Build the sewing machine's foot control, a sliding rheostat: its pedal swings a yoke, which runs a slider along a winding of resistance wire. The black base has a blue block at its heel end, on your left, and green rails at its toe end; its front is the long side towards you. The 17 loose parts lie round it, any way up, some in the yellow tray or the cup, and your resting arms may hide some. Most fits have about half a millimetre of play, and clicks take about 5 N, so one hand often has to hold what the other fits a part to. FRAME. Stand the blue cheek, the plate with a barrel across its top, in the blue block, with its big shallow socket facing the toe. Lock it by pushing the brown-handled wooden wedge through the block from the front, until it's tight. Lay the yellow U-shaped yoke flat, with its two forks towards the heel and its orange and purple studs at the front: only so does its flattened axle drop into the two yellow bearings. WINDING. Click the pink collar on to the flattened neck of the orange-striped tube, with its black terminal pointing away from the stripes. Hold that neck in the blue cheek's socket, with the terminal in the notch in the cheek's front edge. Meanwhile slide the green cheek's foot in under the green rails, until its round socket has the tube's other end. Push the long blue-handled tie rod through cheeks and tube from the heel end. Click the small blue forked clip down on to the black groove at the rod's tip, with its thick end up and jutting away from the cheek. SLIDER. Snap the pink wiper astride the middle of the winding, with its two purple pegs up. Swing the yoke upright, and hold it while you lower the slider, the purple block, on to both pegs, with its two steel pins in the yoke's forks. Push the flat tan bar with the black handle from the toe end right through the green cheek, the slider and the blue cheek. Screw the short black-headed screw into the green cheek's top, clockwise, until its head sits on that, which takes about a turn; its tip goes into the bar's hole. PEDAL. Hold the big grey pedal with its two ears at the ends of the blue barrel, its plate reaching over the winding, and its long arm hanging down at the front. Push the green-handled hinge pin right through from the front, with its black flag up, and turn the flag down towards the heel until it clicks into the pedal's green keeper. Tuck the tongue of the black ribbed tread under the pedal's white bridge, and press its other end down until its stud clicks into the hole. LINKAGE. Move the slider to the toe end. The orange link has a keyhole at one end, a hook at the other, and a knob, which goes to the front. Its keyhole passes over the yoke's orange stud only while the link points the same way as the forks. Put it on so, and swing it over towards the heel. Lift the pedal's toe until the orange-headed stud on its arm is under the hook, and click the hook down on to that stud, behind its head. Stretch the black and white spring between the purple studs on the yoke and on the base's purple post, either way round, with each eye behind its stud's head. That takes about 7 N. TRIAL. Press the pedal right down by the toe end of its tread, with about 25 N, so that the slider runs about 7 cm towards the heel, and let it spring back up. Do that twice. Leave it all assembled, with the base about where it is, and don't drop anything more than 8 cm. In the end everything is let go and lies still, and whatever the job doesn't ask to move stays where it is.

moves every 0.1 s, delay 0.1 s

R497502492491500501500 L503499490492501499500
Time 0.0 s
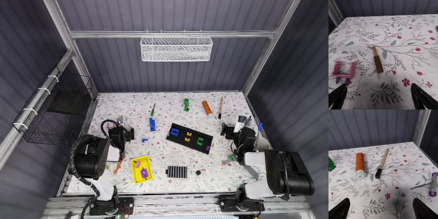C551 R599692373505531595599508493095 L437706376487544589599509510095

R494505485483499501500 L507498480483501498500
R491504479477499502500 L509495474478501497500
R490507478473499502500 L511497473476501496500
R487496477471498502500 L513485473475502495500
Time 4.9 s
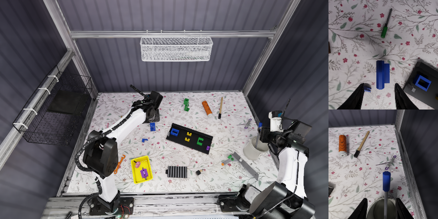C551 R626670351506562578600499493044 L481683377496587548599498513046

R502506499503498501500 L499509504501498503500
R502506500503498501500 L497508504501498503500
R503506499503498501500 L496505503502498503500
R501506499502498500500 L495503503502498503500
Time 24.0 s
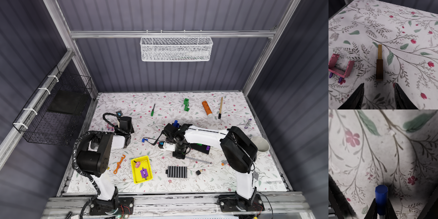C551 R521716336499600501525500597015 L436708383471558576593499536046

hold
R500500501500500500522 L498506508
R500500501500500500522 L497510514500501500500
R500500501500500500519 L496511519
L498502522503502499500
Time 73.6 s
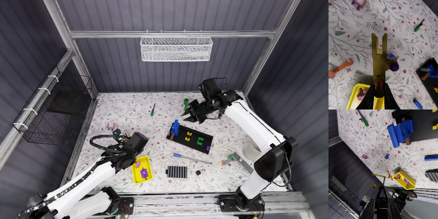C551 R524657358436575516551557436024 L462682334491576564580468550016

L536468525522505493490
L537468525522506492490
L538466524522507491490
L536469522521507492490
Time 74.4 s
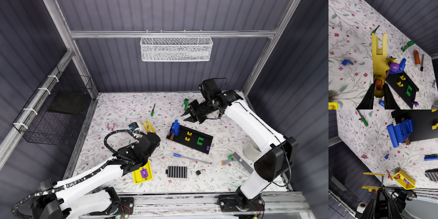C551 R524657358436575516551557436024 L485672344513553584581445521016

L541466518520509487490
L538468516518508487490
L539468515517509486490
L536468513516509485490
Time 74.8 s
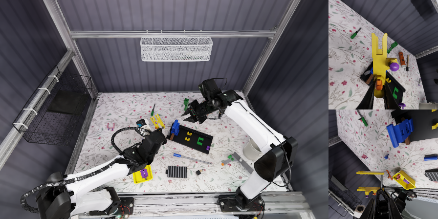C551 R524657358436575516551557436024 L495667349524540589578437507016

L534469512515509486490
L529472509513508487490
L526476507511507489490
L522480506509506490490
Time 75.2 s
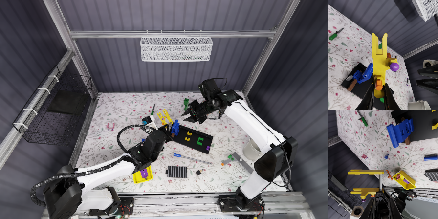C551 R524657358436575516551557436024 L504664353533529590572431496016

L519483506508505492490
L517484505507505493490
L515483505507504493490
L514483505507504493490
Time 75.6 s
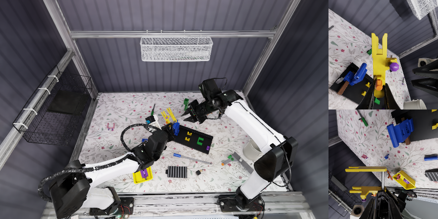C551 R524657358436575516551557436024 L508664354537526589570429492016

L514482506507503493490
L512482505506503493490
L510481504506503494490
L507479503506502494490
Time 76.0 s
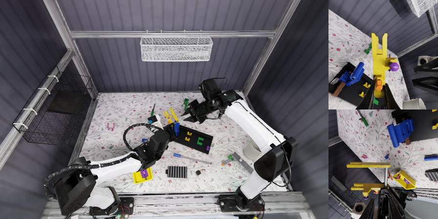C551 R524656358436575516551557436024 L511666355539525589569428489016

L506478503506502494490
L506479503506501494490
L506480503505501494490
L505482502505501495490
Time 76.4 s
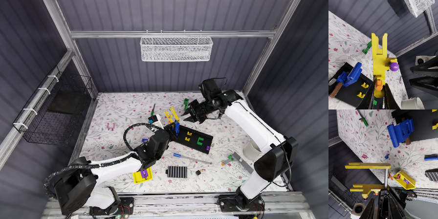C551 R524656358436575516551557436024 L512664355541523588568427488016

L503485502504501496490
L502489501503500497490
L501494501
L501497500
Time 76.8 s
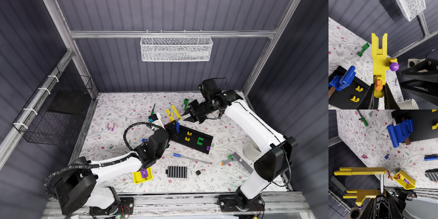C551 R524657358436575516551557436024 L513661356542518589565425484016

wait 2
L499502500
L499503500
L499502500
L499502500
L499502500
L499502500
L499502500
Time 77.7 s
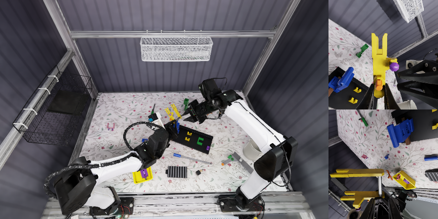C551 R524657358436575516551557436024 L513660356542517589564425484016

L499502500
L499502500
R494503503501499500500 L500502500
R489506506 L500502500
R487506508502499501500 L500502500
R488507508
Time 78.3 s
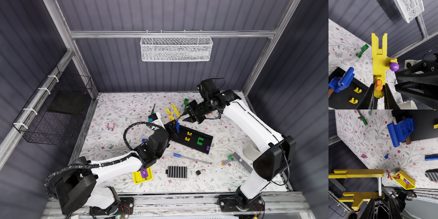C551 R522658358436575514552557436024 L513660356542517589564425484016

R491506507
R492507506
R493510505
R497512504
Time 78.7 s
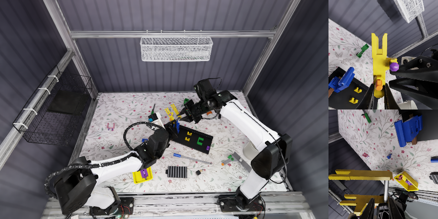C551 R519658359434574516552560439024 L513660356542517589564425484016

R498514503498502498500
R498515502498502498500
R498515501498502498500
R499513501498502498500
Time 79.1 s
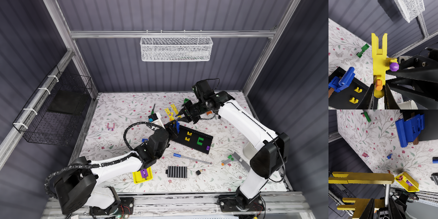C551 R517660360434574515552559439024 L513660356542517589564425484016

R501511502499502498500
R502510502499503498500
R502509502499503498500
R502509502499502498500
